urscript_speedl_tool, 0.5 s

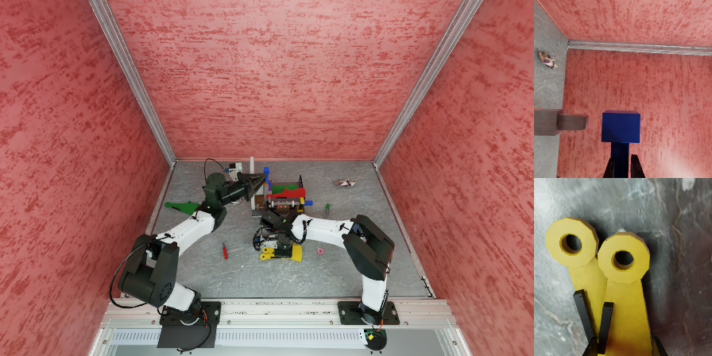R 67 866 343, -6 100 6, 8 -6 100, 39. L -5 599 505, 85 0 53, 0 -100 0, 11. Camera 892, 1 77 64, 100 -1 0

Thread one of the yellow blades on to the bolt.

speedl(in_tool([0.000, 0.000, 0.000, 0.00, 0.00, 0.00]), a=5) # right
rq_move(255) # right
speedl(in_tool([0.000, 0.000, 0.000, 0.00, 0.00, 0.00]), a=5) # left
rq_move(255) # left
